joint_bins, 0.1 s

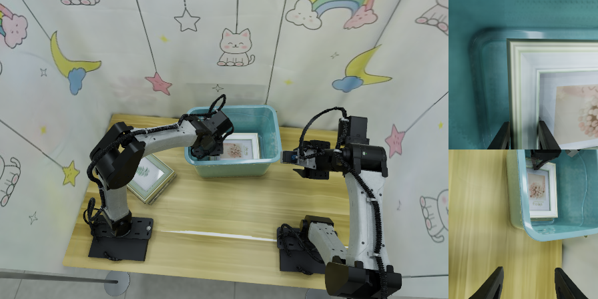R joints -4 54 64 -78 -31 -94, 184 -233 243, 34 50 -79, 92 0 40, 52. L joints -47 109 74 -41 -7 -52, 290 33 57, 26 -9 -96, 9 -99 12, 27. Camera -162 -40 955, 46 3 -89, 7 -100 1

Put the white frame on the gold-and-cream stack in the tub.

128 128 128 128 128 128 141 128 128 128 128 128 128 0
